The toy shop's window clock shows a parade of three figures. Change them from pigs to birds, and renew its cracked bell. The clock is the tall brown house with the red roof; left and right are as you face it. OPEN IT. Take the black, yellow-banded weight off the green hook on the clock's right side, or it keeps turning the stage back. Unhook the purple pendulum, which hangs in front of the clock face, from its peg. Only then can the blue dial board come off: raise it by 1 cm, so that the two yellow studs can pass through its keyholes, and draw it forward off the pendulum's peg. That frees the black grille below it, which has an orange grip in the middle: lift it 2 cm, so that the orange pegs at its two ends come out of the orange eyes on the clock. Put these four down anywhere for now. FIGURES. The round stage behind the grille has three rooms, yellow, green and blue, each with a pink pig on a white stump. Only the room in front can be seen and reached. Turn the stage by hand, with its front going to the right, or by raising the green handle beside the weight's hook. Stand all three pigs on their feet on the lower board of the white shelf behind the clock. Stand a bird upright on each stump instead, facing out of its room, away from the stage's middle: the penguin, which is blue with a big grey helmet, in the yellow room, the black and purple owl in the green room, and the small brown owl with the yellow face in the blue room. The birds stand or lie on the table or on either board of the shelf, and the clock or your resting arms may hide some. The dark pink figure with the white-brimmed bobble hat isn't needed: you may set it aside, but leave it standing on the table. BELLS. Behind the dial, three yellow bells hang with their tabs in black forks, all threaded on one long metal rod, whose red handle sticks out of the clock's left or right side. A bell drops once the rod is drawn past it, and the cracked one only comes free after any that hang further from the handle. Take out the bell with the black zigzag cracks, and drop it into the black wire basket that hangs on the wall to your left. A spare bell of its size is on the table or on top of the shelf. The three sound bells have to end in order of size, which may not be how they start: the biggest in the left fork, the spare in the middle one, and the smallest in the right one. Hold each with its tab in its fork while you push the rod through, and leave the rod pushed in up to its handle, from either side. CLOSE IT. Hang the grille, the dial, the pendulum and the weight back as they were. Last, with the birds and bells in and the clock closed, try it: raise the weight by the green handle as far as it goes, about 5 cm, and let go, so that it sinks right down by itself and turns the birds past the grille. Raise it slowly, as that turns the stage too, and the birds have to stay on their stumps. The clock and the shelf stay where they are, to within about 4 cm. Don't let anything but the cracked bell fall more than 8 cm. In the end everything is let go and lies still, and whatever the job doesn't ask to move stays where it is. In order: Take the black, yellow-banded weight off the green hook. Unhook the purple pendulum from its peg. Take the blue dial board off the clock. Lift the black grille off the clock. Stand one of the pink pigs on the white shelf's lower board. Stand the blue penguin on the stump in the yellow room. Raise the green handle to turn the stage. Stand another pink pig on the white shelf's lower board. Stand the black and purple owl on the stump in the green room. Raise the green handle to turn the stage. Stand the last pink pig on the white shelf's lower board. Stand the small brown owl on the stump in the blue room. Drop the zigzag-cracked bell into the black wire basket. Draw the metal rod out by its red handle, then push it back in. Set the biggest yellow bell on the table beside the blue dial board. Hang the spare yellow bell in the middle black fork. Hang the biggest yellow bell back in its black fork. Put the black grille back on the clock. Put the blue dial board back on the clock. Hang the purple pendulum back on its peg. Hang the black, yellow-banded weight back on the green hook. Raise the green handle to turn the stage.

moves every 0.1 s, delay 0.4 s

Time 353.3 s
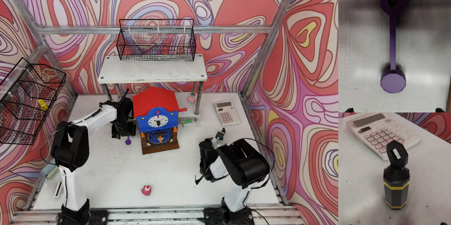C551 R567709368549534580585500448068 L444709373500600503599500511066

L500502500
L500502500
L500502500
L500502500
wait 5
L500496500
L500490500
L500490500
L499493499
L499497497
L498498497
L499498498
L499498498
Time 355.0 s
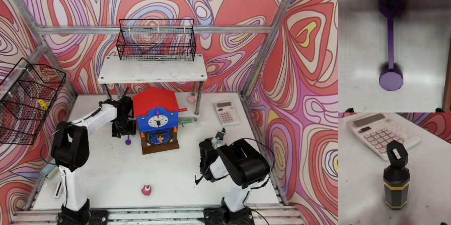C551 R567709368549534580585500448068 L445707374500600503599500511066

L499498499
L499498499
L500498500
L500498500
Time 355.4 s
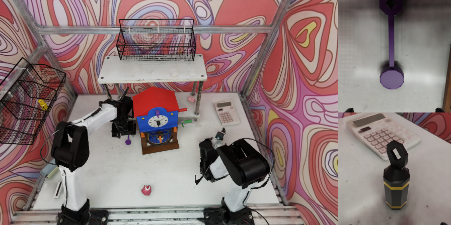C551 R567709368549534580585500448068 L445707373500600502599500511066

L500498501
L500498501
L500498501
L500498501
L500498501
L500498501
hold
L500509501
L500519501
L500527501
L499534499
L500534500
L500534501
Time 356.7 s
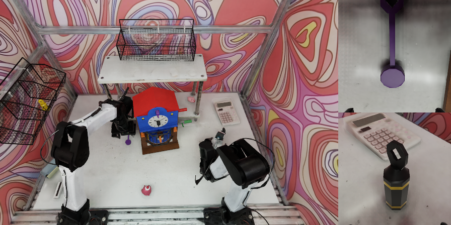C551 R567709368549534580585500448068 L445707373500600502599500511066

L500535501
L500538499
L499532497
L499526497
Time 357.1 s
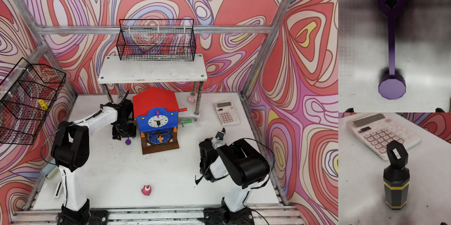C551 R567709368549534580585500448068 L445712373500600504599499511066

L499519497
L499518496
L498518495496500501500
L498518495496500501500
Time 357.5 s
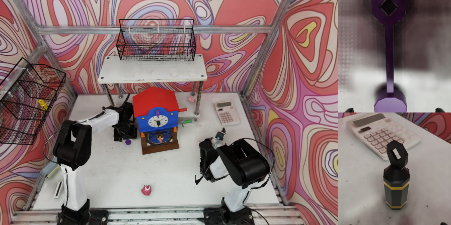C551 R567709368549534580585500448068 L445717374500600505599499511066

L498516494496500501500
L499510496
L500503499
hold
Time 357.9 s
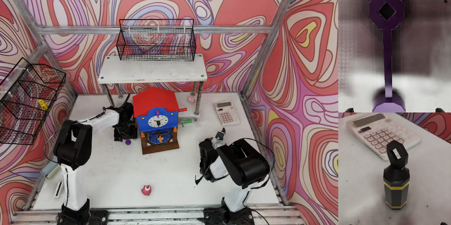C551 R567709368549534580585500448068 L445719374501600505599499511066

hold
L501500501500500499460
L500500501500500499460
L500500500500500500460
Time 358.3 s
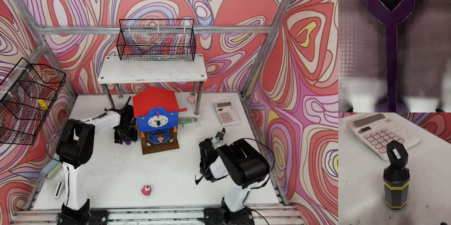C551 R567709368549534580585500448068 L445722373499600502599500512066

L499500500500500500471
L499500499500500500472
L499500500500500500472
hold
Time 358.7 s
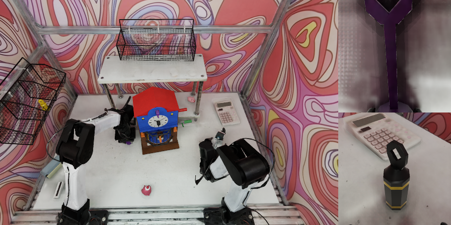C551 R567709368549534580585500448068 L445722373500600502599499512030

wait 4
L500488499
L500477499
L499464494502500500490
L498451492505501499490
L495439480514501498490
L492432469520501497490
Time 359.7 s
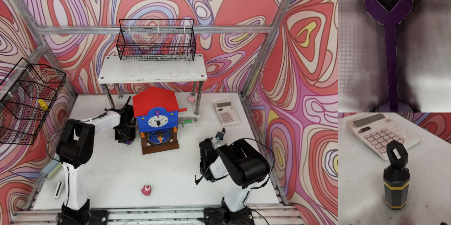C551 R567709368549534580585500448068 L445722373500600502599500512029

L490432458524501498490
L491434462527501497490
L491436464528500497490
L489437464529499497490
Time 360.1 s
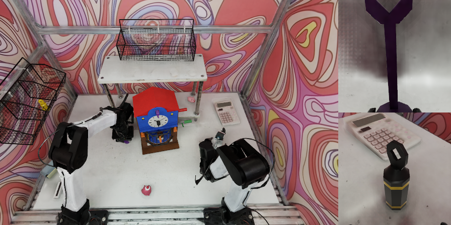C551 R567709368549534580585500448068 L444712368501600506599498511029

L494437464531499498490
L498437463533498499490
L509448473533495500490
L516459483532492501490
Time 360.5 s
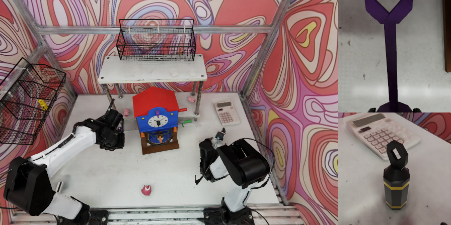C551 R567709368549534580585500448068 L441692352506596529600493506029

L527473499532487503490
L535477512534485502490
L545476522539482501490
L551473527542482499490
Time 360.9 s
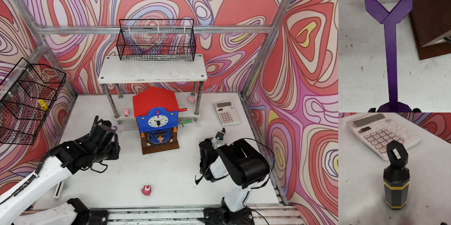C551 R567709368549534580585500448068 L445675339511581557599489496029

L557469527545483497490
L560462527547484494490
L553456524544486491490
L545454519539488490490
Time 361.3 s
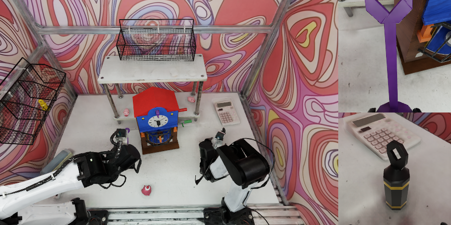C551 R567709368549534580585500448068 L460675337503564576600501496029

L532455514531490490490
L525458510525491492490
L520464507520492493490
L517469505517493494490
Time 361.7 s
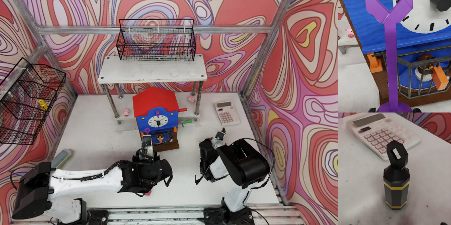C551 R567709368549534580585500448068 L479676344494533594600508504029

L516474503515494495490
L514478501513495496490
L508481500510496496490
L502481499507497494490
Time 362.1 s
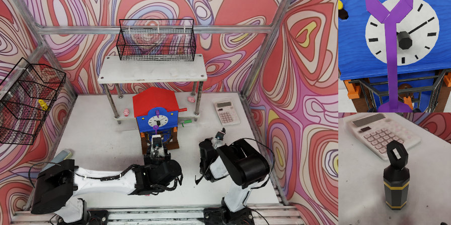C551 R567709368549534580585500448068 L488670347491513599600504509029

L496480505504496493490
L493483512503494494490
L493487519502494496490
L493488524502493495490
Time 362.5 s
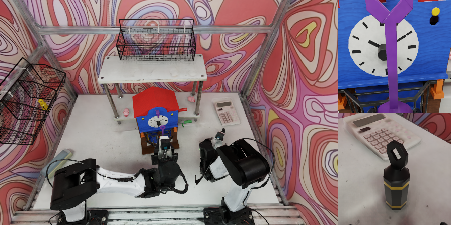C551 R567709368549534580585500448068 L494669349488502599599505512029

L496488518502495495490
L500488510502497495490
L502489504502499495490
L502488503502500495490
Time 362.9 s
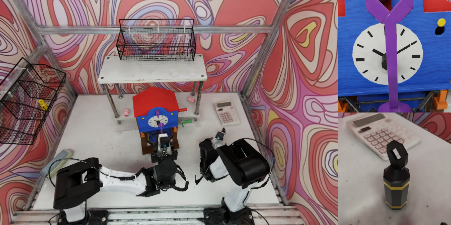C551 R567709368549534580585500448068 L492667351485500599599503515029

L502488502502500495490
L502489502502500496490
L501490502501499496490
L500493502501500497490
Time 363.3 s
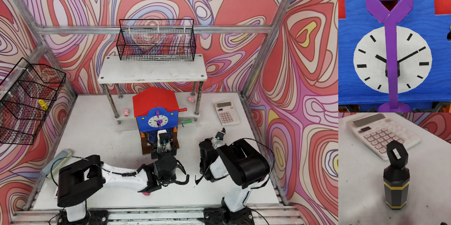C551 R567709368549534580585500448068 L491667354482500598598503518029

L499496501
L498499501
hold
hold
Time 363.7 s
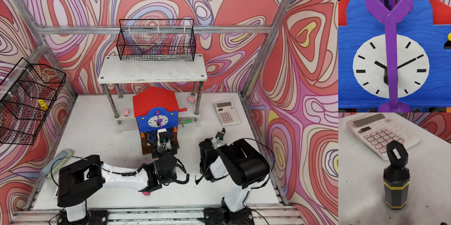C551 R567709368549534580585500448068 L492665355482499598598500518029

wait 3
L499500500
hold
L499500501
L499500501500499500490
L499501501
hold
L499501501
hold
L499501501
L499501501
L499501501
L499501502
L499501502
L500501502
L500501501500499500490
L501501501
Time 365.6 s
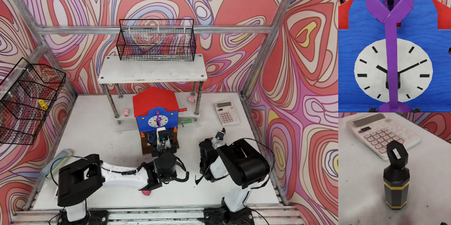C551 R567709368549534580585500448068 L491665356480499598598499520029

L501501501
L501502502
L501501502
L501501502
L501502502
L502501502
L502501503
L502502504500499500490
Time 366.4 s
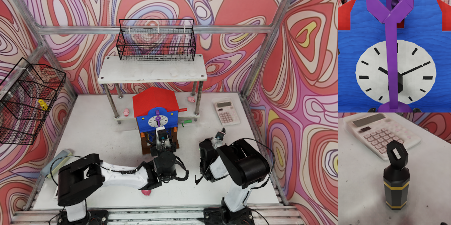C551 R567709368549534580585500448068 L491665356479499598598499521029

L502502505
L501504506500498501490
L500504507
L500503508500498501490
L499503509499497501490
L500502507
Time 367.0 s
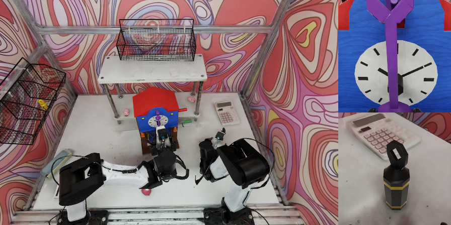C551 R567709368549534580585500448068 L490665357478499598598499522029

L500502504
L501504502
L501504501
L501504501
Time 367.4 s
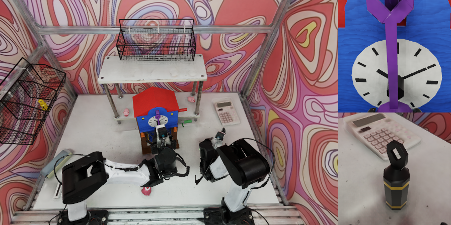C551 R567709368549534580585500448068 L490666360477499597597499523029

L501504501
L501504501
L501503501
hold
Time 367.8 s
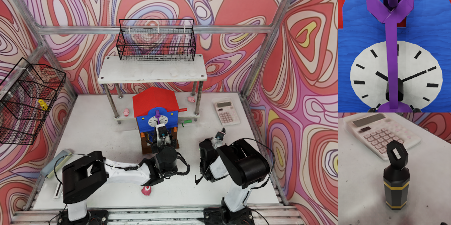C551 R567709368549534580585500448068 L490666360476499597597498524029

hold
hold
hold
R505503508 L499500500500500501522
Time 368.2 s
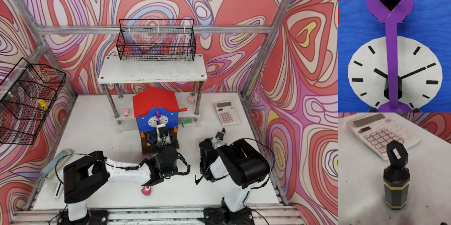C551 R567709368549534580585500448068 L490667361476500597597499524029

R510506516500501500500 L500500500500500501522
R512508522 L500500500500500501519
R510505525
R507501523503498500500 L502500488500503500500
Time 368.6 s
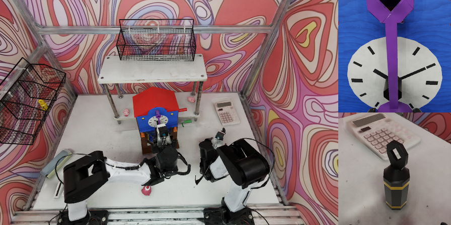C551 R567709368549534580585500448068 L490666361476500597597499524030

R506500522503498500500 L504500477500505500500
R505500521503497500500 L499500468499508500500
R505501520502497500500 L494497462498510499500
R502500514502497500500 L477489472497510497500
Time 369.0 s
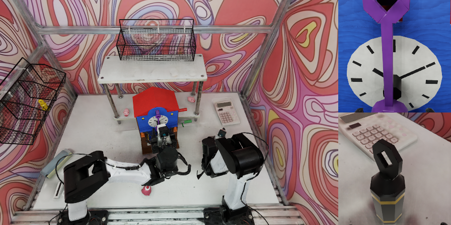C551 R572713373552536578583499445068 L490667361476500597597500524050

R499498509502497500500 L465487484495509496500
R497497506502498500500 L451491492492511498500
R498497504 L444497497489513500500
R498497504 L439501498486514501500
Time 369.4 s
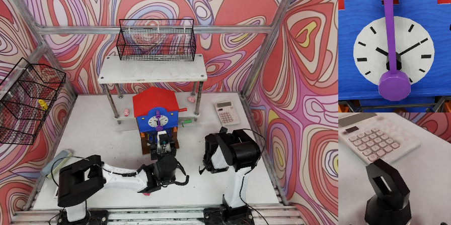C551 R575715378552535578583499445068 L490668353483501598598504517050

R498498503 L441503497485515502500
R498498503 L444507496484517503500
R499499502 L445512495483518505500
R499499501 L450515493483519506500
